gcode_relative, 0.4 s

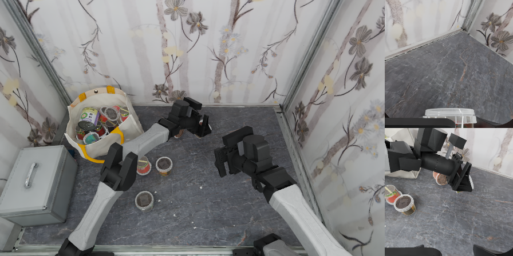R 280 -186 204, 73 40 -55, 47 -88 -1, 74. L 528 -131 72, 46 -77 -44, -74 -61 28, 66. Camera -122 -46 895, 62 -3 -78, -2 -100 2

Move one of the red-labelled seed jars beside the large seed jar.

T1 G91 G1 X0.0 Y0.0 Z0.0 A0.0 B0.0 C0.0 S73.7
T2 G91 G1 X-1.7 Y-0.1 Z-12.8 A0.4 B0.6 C-0.3 S24.6
